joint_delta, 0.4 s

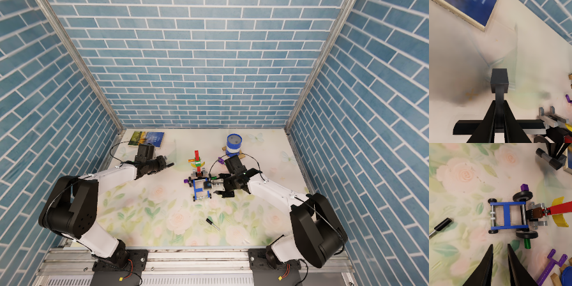R joints 30 87 51 -27 -26 -66, 260 -71 85, 13 58 -80, 96 13 25, 23. L joints -12 99 55 -8 2 -34, 418 211 58, 59 -16 -79, 24 -90 37, 12. Camera -53 -58 801, 64 -1 -77, -1 -100 1

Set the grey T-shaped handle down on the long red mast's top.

R607495381829701621506 L449459548371625378488
